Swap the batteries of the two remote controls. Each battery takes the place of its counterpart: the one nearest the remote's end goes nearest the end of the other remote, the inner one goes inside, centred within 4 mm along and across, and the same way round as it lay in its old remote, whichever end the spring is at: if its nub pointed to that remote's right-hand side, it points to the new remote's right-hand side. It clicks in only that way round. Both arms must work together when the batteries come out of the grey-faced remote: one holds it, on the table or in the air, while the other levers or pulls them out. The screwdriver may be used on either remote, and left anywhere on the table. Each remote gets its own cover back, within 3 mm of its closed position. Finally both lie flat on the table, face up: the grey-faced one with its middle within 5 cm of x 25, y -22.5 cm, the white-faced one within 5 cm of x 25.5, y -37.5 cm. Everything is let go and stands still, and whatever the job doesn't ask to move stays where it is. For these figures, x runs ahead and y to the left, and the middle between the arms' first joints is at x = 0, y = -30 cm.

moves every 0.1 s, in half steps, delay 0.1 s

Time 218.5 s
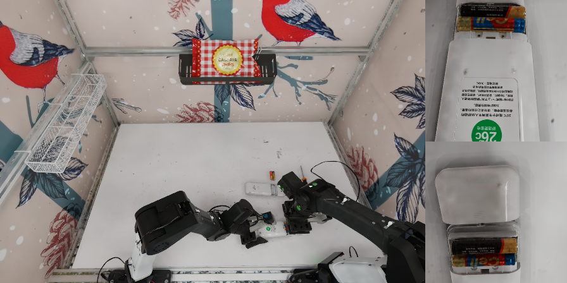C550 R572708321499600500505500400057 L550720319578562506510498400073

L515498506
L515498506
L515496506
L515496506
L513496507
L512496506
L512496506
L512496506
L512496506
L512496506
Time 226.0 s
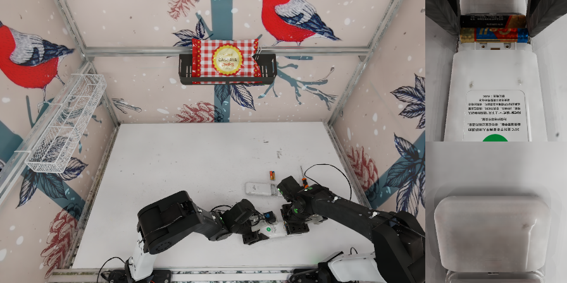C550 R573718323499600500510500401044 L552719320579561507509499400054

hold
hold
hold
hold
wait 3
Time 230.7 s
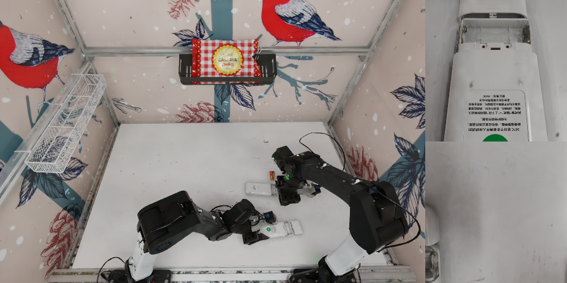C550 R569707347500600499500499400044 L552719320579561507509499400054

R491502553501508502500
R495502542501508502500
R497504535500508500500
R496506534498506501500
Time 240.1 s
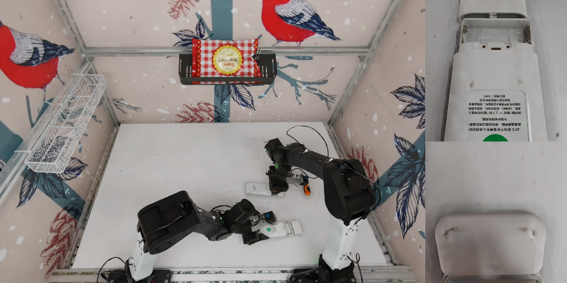C550 R567718363500600499492499400044 L552719320579561507509499400054

hold
R498498501500500500514
R498496501500500500510
R498498501500500500505
R500498503
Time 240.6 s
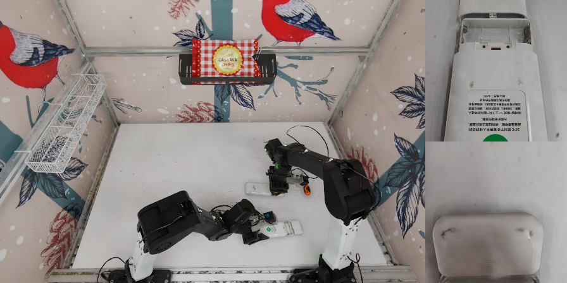C550 R567718363500600498492499400055 L552719320579561507509499400054

R498498504
R498496504
R498498504
R498482504
R498468504
R493456508504500502495
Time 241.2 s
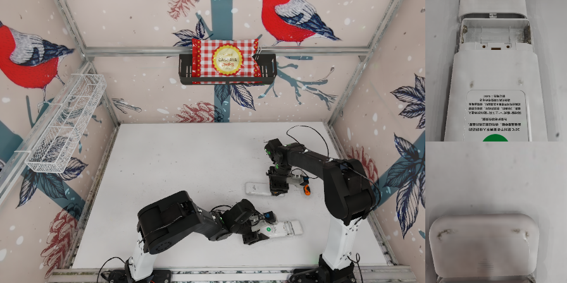C550 R567718362501600497492497400054 L552719320579561507509499400054

R488444517507500502495
R488452517508500504491
R491464515507500502491
R496476508504502502491
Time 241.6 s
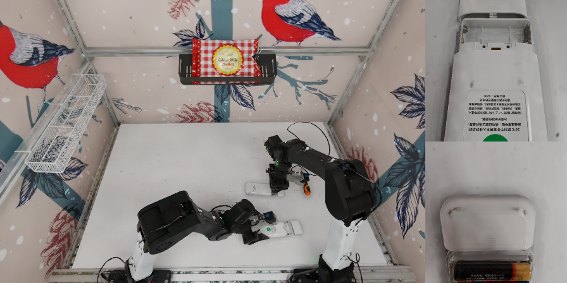C550 R566713363500600498493498400043 L552719320579561507509499400054

R496480508504502502491
R494480512505502503491
R496480514507502502491
R494480515507502502491
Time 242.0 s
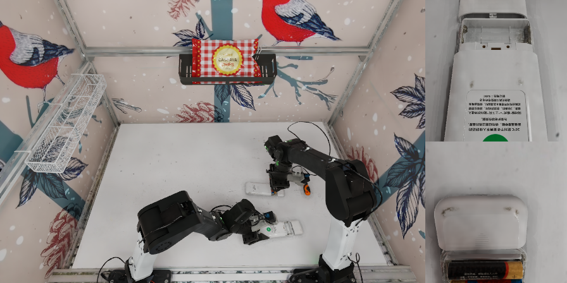C550 R566713362501600496493496400031 L552719320579561507509499400054

R495482517507502502491
R495482517507502502493
R495482517507502502500
R495482517507502502500
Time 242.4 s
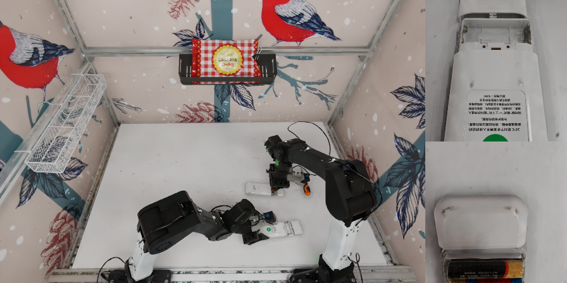C550 R566713362501600496493496400020 L552719320579561507509499400054

R495482517507502502500
R496482514507502502500
R496482514507502502500
R497486512507502502500
R496486511507502502500
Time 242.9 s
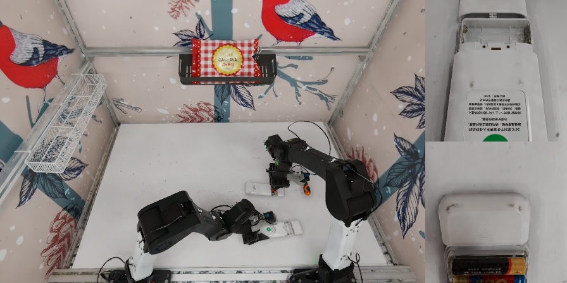C550 R566712362500600497493497400020 L552719320579561507509499400054

R496486511507502502500
R496486511507502502500
R496486511506502501500
R496486511506500501500
R497488510
R499490508
R499490508
R499490508
R499490508
R497506505
R494520505
R492530503
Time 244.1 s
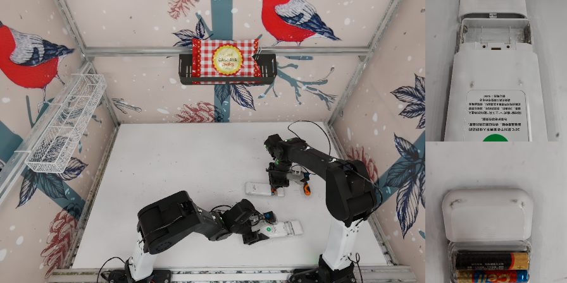C550 R565712363500600499493499400020 L552719320579561507509499400054

R496530501
R500532497499502498500
R502532496
R505538493496502498500
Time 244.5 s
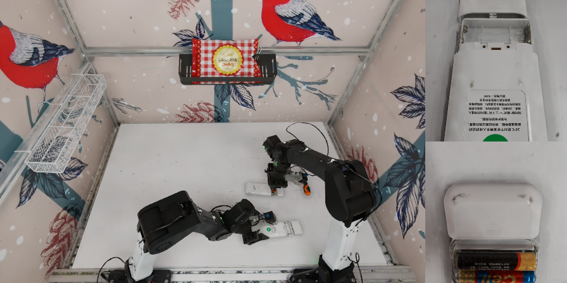C550 R564714363499600500493500400020 L552719320579561507509499400054

R505540491493502498500
R505540491493502498500
R505544491492502496500
R506544488492500496500
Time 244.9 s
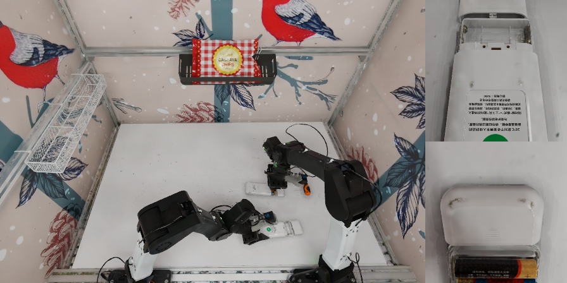C550 R564716363499600500493500400020 L552719320579561507509499400054

R507540489492500496500
R505532491493500498500
R505530491493500498500
R505530491493500498500
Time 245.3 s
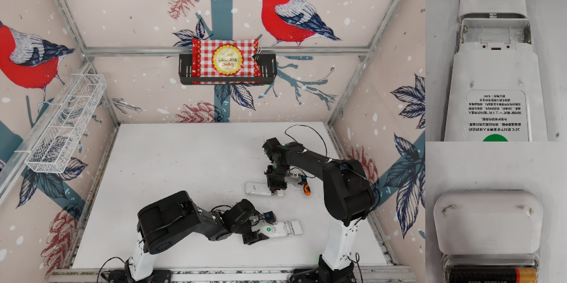C550 R564717363499600499493499400020 L552719320579561507509499400054

R505530491493500498500
R505530491493500498500
R505528491493500498500
R505526491493502498500
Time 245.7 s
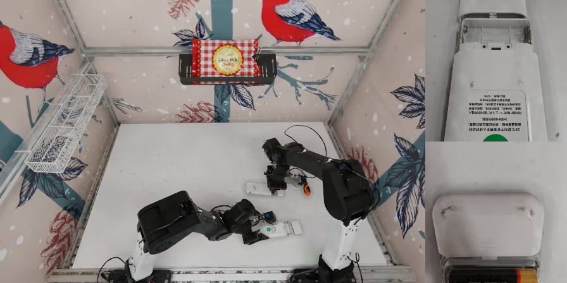C550 R564718363500600499493499400020 L552719320579561507509499400054

R505522491495502497500
R505522491495500497500
R503506495496500498500
R502488499499500498500
R509484498
R516480500500500500500
R522486498
R522490495
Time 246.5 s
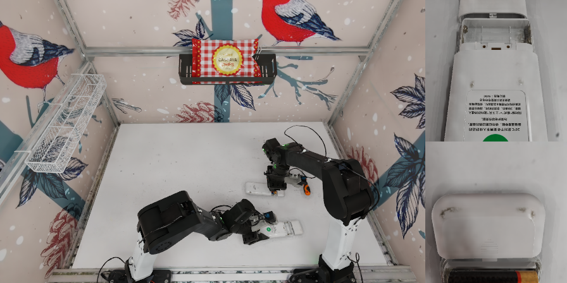C550 R564718363499600499493499400020 L552719320579561507509499400054

R523498494
R521504491498500497500
R517504492
R514508492
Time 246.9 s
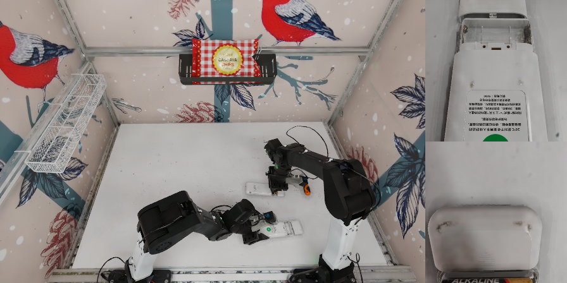C550 R566718362499600498492498400020 L552719320579561507509499400054

R514512492496498495500
R514518489496498495500
R514518489496498495500
R514516489496498495500
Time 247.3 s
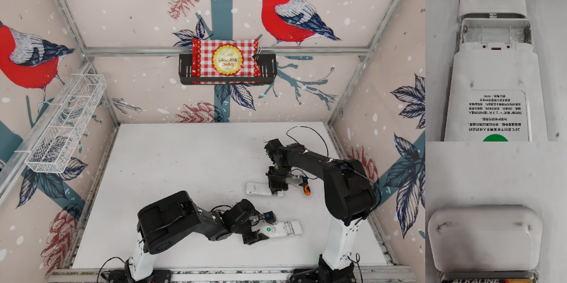C550 R566718362498600499492499400020 L552719320579561507509499400054

R514516489495498497500
R514516489493498495500
R514516489493498495500
R514516489493498495500
R514516489493498495500
R514516489493498495500
R511492491496500495500
R508468494498500497500
R505446503
R504424515500500500500
